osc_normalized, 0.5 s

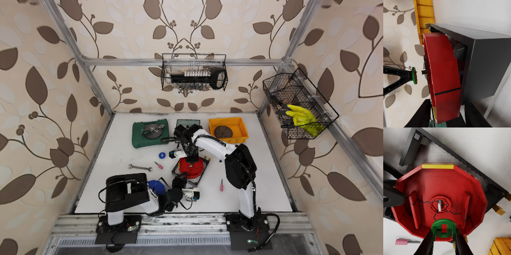R 285 -42 101, 0 -1 -100, 100 4 0, 28. L 213 -4 49, 86 -40 -31, -28 13 -95, 43. Camera -121 -35 885, 63 -1 -78, -1 -100 0

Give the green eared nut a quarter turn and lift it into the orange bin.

[0.207, -0.345, -0.016, 0.005, -0.005, -0.014, 0.55, -0.123, 0.075, 0.004, 0.006, 0.002, 0.000, 0.08]
